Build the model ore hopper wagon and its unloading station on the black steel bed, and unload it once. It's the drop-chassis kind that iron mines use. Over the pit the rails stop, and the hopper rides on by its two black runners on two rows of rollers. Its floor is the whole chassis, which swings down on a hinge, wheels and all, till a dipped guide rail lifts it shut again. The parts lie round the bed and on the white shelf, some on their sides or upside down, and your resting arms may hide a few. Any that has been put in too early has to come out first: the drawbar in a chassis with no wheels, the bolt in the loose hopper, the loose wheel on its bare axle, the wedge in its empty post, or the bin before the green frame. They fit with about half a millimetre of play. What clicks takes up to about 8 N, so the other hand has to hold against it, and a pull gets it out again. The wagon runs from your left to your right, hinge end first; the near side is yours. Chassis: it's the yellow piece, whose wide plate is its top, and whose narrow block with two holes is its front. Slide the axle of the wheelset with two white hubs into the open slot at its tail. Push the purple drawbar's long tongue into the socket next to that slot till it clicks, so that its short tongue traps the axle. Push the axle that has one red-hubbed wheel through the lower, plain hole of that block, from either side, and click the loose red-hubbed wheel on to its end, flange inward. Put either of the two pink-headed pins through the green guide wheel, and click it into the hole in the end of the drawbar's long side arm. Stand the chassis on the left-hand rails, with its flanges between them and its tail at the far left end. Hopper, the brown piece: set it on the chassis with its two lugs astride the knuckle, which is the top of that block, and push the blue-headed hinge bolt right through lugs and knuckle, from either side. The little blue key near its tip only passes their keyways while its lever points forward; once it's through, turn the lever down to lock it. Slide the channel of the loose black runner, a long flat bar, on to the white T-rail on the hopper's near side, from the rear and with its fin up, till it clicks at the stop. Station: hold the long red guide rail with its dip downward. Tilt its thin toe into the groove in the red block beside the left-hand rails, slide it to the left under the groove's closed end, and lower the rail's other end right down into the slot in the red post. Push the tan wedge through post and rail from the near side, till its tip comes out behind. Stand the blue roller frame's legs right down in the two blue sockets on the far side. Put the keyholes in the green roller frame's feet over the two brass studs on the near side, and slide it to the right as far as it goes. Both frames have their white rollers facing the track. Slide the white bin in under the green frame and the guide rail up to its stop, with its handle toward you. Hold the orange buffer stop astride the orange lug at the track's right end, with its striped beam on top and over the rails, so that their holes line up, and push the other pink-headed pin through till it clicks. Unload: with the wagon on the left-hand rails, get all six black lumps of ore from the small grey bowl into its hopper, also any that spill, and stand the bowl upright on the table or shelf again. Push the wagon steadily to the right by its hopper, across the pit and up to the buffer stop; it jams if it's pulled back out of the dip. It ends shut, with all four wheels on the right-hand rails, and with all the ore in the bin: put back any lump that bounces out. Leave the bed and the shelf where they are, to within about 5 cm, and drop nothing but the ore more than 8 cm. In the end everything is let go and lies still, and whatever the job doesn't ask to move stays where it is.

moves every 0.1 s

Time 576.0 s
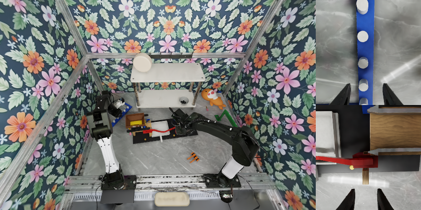C551 R546702355497596528599499513033 L429715397518597519584495446048

R499501501
R498501502
R498501502
R498501502
R498501502
R498501502
R498501502
R498500502
R498500502
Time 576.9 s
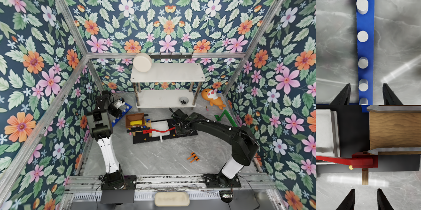C551 R547702355498596528599499513033 L429715397518597519584495446048

R498499502
R498498502
R498498502
R499498501 L502502501
R499498501 L503505502
L503506503501500501500
L503508503
L503510503
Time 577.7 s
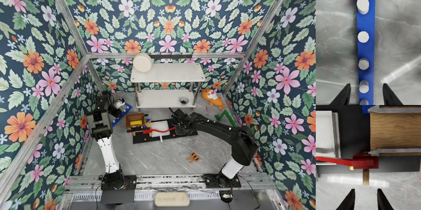C551 R546702355497596528599499513033 L429716397517596520584496446048

L502509503
L502510503500500502500
L502513502
L502514502
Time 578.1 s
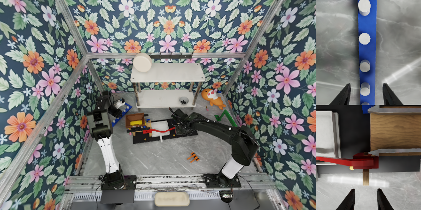C551 R546702355497596528599499513033 L429716398517596521584497446048

L502515502
L502516502
L502518501
L503520500
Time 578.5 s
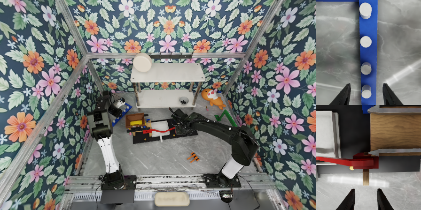C551 R546702355497596528599499513033 L429716399517596523584498446048

L503522500497499501500
L503524499497499501500
L502524500497499501500
L502525500496499501500
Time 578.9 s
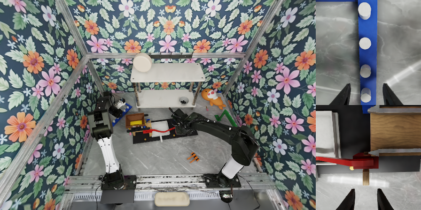C551 R546702355497596528599499513033 L429718399516596524584499446048

L502525500496499501500
L502525499496499501500
L502525499496499501500
L502525498495499501500
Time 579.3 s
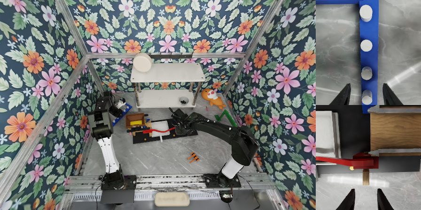C551 R546702355497596528599499513033 L429718400516596525584500446048

L502524497495499500500
L502524497495499500500
L502524497495499500500
L502520497495499500500
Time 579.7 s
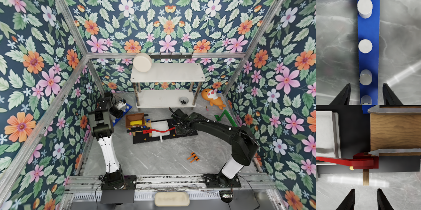C551 R546702355497596528599499513033 L430722400516596522584498446048

L501512497497499501500
L500503499
L499498500
L499497501
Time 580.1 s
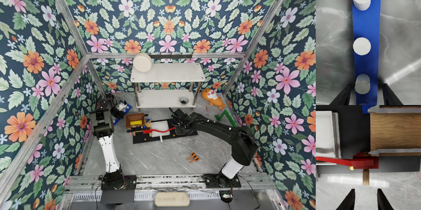C551 R546702355497596528599499513033 L430725399515597520584498447048

L500497500
L500497500
L500498500
L500498500
L500497500
L500497501
L500497501
L500496501
L500495501
L500495501
L500495501
L500495501
L500495501
L500495501501500500463
L500495501501500500463
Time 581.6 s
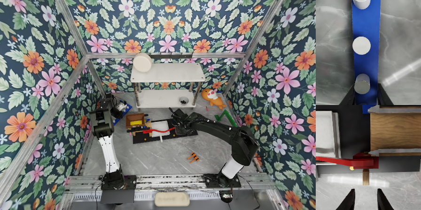C551 R546702355497596528599499513033 L430725399515597520585498447030

L500495502501500500480
L500495502501500500485
L500496502501500500485
L500496502501500500485
L500495502
L500496502
L500496502
L500496502
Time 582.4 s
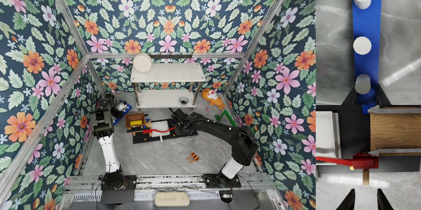C551 R546702355497596528599499513033 L430725398515597519585498447028

L500497502
L500497503
L499497503
L499497503
L499498503
L500498503
